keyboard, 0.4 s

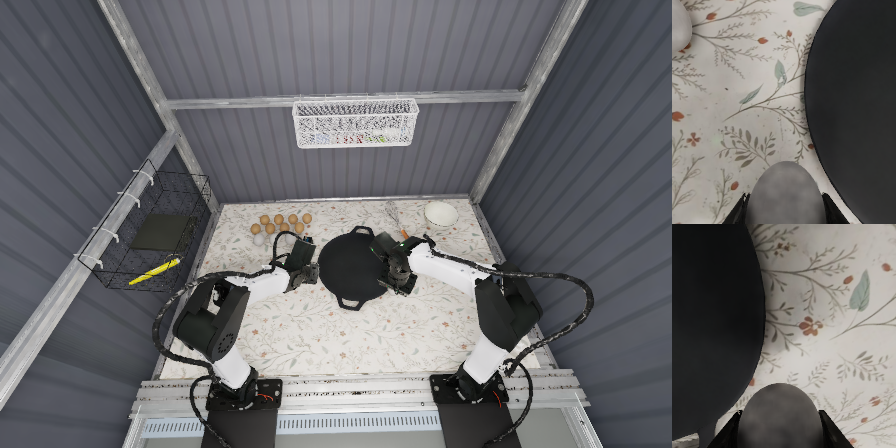R 174 813 413, 6 99 13, 86 1 -50, 43. L -113 834 492, 9 82 57, 98 1 -18, 41. Camera 890, -1 77 64, 100 2 0

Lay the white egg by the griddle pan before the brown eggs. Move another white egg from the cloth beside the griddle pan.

R> a49 f2 s29 i1 q1 x3 L> a7 w42 q3 x4
